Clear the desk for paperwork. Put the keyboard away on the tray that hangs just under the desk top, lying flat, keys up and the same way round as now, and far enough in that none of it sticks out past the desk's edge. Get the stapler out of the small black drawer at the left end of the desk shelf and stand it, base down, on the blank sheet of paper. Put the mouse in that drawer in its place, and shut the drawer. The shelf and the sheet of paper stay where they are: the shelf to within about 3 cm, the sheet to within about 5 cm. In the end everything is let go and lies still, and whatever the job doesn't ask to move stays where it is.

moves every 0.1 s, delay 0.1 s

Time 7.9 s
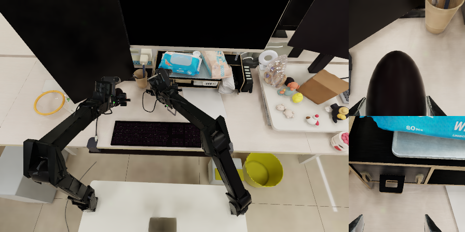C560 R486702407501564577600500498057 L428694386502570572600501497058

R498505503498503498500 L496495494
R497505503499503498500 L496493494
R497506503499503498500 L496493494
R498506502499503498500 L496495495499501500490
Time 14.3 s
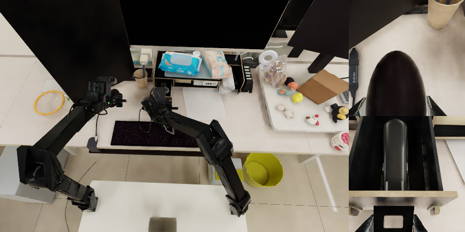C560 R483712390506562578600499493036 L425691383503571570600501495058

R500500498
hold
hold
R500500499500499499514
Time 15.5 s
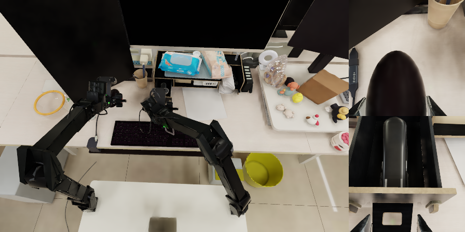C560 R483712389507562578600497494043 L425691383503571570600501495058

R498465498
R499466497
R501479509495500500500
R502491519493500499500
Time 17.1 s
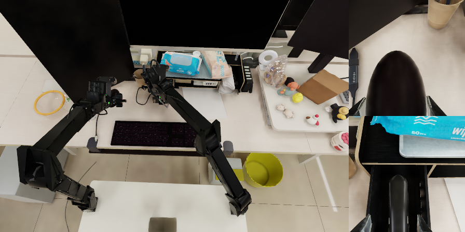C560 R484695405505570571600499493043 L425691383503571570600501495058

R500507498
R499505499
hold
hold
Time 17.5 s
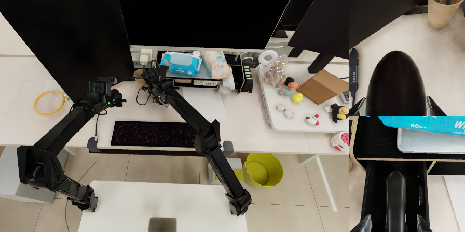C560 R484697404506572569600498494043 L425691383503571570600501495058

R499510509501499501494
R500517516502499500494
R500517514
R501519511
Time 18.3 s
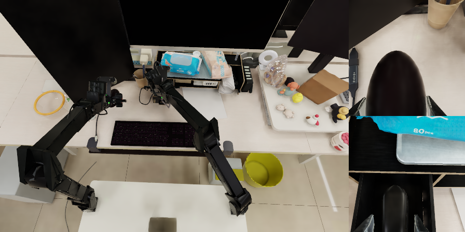C560 R485704411504570571600499495038 L425691383503571570600501495058

R499515501
R499510501
R499511500498500500500
R499511500
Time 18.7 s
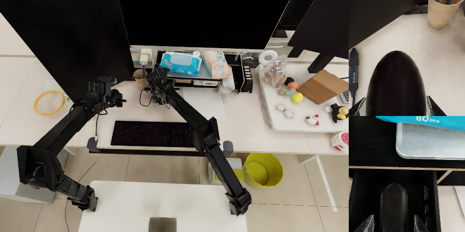C560 R484707411504570571600499495038 L425691383503571570600501495058

R500513499497500499500
R500512499
R500510499
R500507499
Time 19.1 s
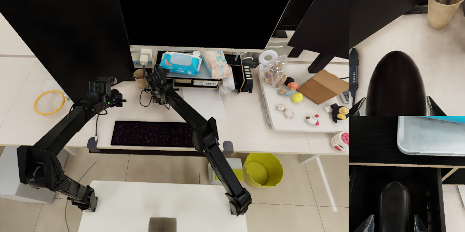C560 R484710411504571570600498496038 L425691383503571570600501495058

R500505499
R500505499
R501505499
R501505499
R500505499
R500505499
R500504499
R500503499
R500503499
R500503499
R500503499
R500502499
R500503499499499500486
R500504499499499500486
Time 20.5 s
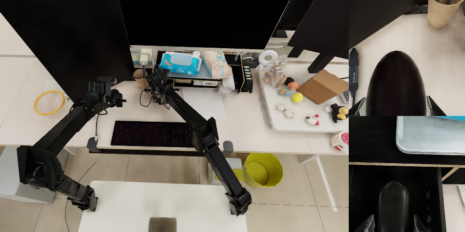C560 R484710411504572570600498496034 L425691383503571570600501495058

R500501500500500500479
R500500500500500500481
R500500499500500500482
R500500499500499500482
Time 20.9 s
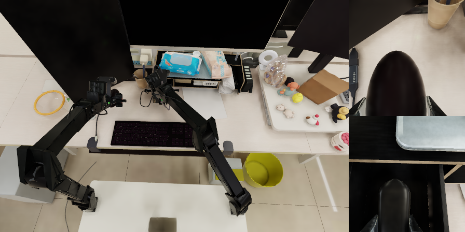C560 R484711411504572569600499495028 L425691383503571570600501495058

hold
R500498502
R500496505501499500490
R500493504
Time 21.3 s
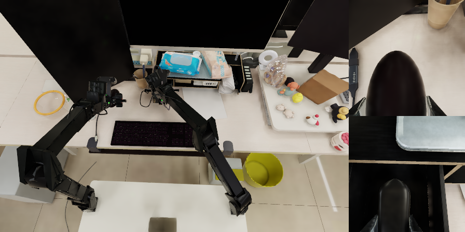C560 R484711412504572570600499495028 L425691383503571570600501495058

R500491502
R500491501
R501492502
R501492502
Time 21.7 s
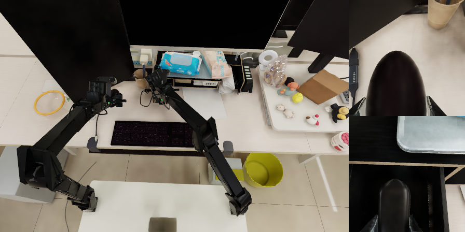C560 R484711412504572569600498496028 L425691383503571570600501495058

R500492502
R500492502
R500492502
R500492503
R500493503
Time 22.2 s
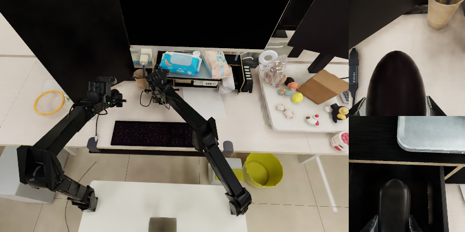C560 R484711412504572569600498496028 L425691383503571570600501495058

R500494502
R500495502
R500495502
R500496501
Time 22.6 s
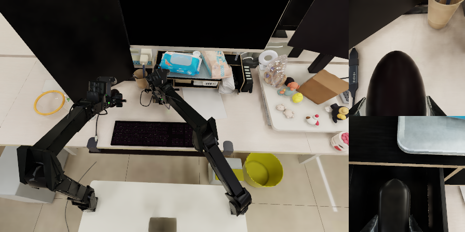C560 R484711412504572569600498496028 L425691383503571570600501495058

R500496501
R501496501
R501498500
hold
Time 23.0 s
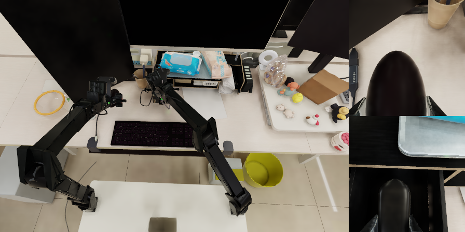C560 R484710412503572570600499496028 L425691383503571570600501495058

hold
hold
R500493500501501499490
R500486500503501499490
R500482499504500500490
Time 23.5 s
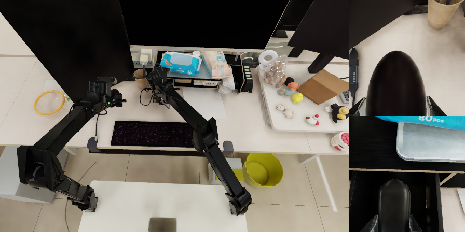C560 R485707413504570571600499495028 L425691383503571570600501495058

R499484497503499500490
R498478498505499500490
R497474499506500500490
R497471498506500500490
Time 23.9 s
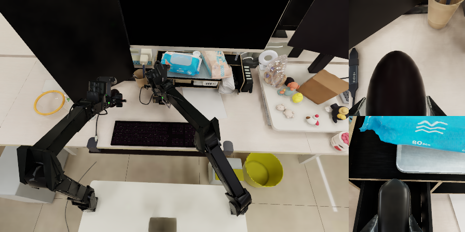C560 R485700412504566575600499495028 L425691383503571570600501495058

R498469496505500500490
R499479497503500499490
R499491498
R500502498
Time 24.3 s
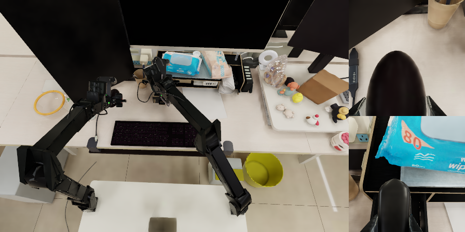C560 R484690412504561579600499495028 L425691383503571570600501495058

R499505498
R499504499
R499504499
R499503499
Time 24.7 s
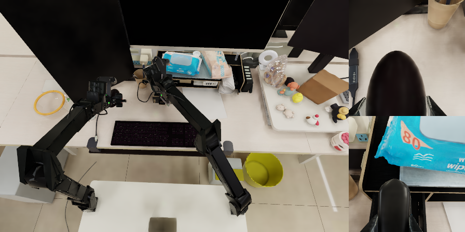C560 R484690412505562579600498495028 L425691383503571570600501495058

R499503499
R499503500
R499503500
R500502500
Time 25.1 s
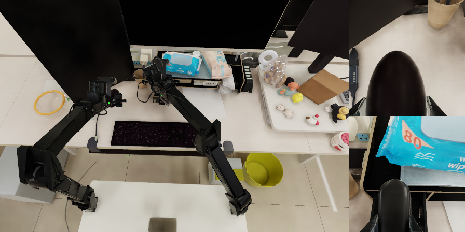C560 R484690411505562578600498495028 L425691383503571570600501495058

hold
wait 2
R514500496498499501490
R529501493497498501490
R536496493497498502490
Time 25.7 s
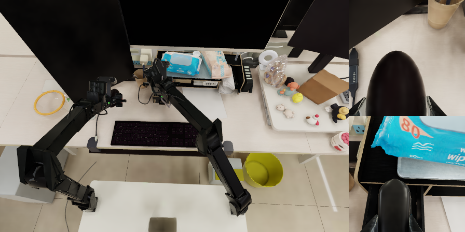C560 R487693409505565576600496497028 L425691383503571570600501495058

R538490497499499503490
R535494495498498503490
R532499492497497502490
R531504493497496502490
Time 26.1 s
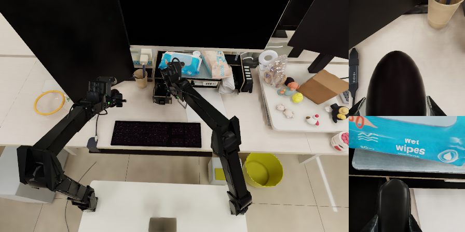C560 R503692406504568573600497497028 L425691383503571570600501495058

R532506494498496502490
R530507495499496502490
R530510497499496502490
R529512498500495502490
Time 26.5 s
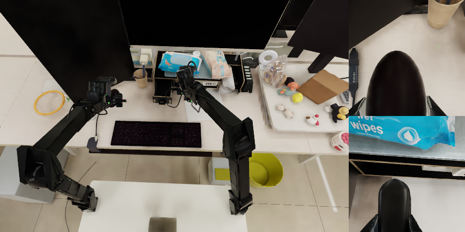C560 R516697403502572570600497500028 L425691383503571570600501495058

R528514497500494502490
R528514497500495502490
R528513498500495502490
R527513498500495502490
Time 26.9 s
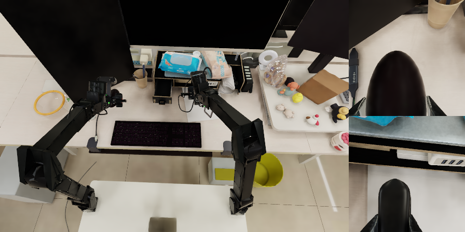C560 R528704400499573568600498504028 L425691383503571570600501495058

R524518498500495502490
R518521498501495502490
R514519499501496502490
R504515501501496502490
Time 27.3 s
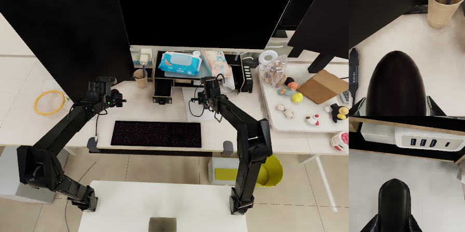C560 R540712399497574567600498507028 L425691383503571570600501495058

R499514502502497502490
R497516501
R497515500
R497510501
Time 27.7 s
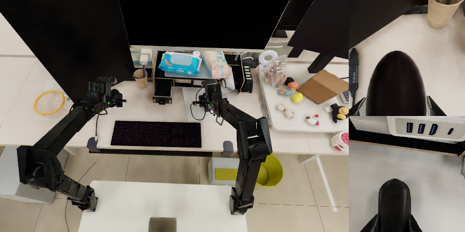C560 R541717399495574567600498509028 L425691383503571570600501495058

R497508501
R498506500
R498507499
R498509500
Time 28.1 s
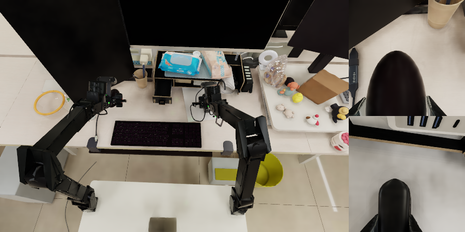C560 R541719399495573568600498509028 L425691383503571570600501495058

R497510500
R497508499
R498504500
R498503499
